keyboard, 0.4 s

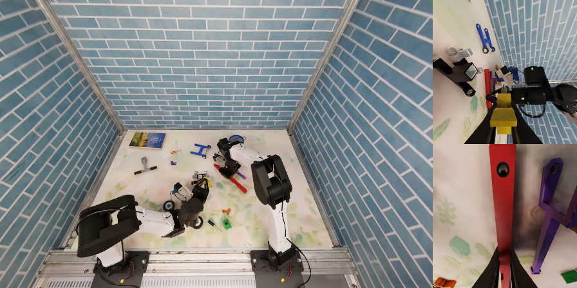R 76 788 427, 0 100 0, 71 0 70, 16. L -48 687 343, 26 17 95, 24 -96 11, 20. Camera 801, 1 77 64, 100 -1 0

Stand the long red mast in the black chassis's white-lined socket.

R> d3 r19 s11 i4 q7 l1 x16 L> a3 s7 k1 e8 j3 x20
